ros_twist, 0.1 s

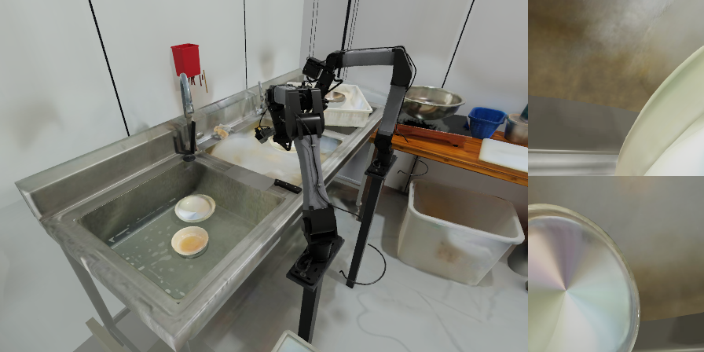R 329 -223 253, 28 23 -93, -28 -91 -31, 62. L 317 -39 178, -10 -33 -94, 39 -88 27, 6. Camera -193 848 707, 48 -68 -55, -82 -58 0

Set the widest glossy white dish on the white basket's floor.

right_twist: {linear: {x: 0.000, y: 0.000, z: 0.000}, angular: {x: 0.00, y: 0.00, z: 0.00}}
right_gripper: {position: 0.062}
left_twist: {linear: {x: 0.000, y: 0.000, z: 0.000}, angular: {x: 0.03, y: 0.02, z: 0.00}}
left_gripper: {position: 0.000}
